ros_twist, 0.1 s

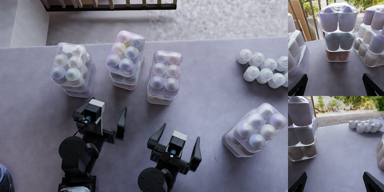R 422 -81 51, 89 -39 -24, -40 -92 3, 94. L 500 117 63, 92 -29 -25, -30 -95 0, 94. Camera 304 2 753, 31 2 -95, 0 -100 -2

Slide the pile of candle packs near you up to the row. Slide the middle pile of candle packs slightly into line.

right_twist: {linear: {x: -0.076, y: -0.085, z: -0.009}, angular: {x: -0.01, y: 0.01, z: -0.40}}
right_gripper: {position: 0.095}
left_twist: {linear: {x: 0.065, y: -0.060, z: -0.055}, angular: {x: 0.01, y: -0.01, z: -0.05}}
left_gripper: {position: 0.095}
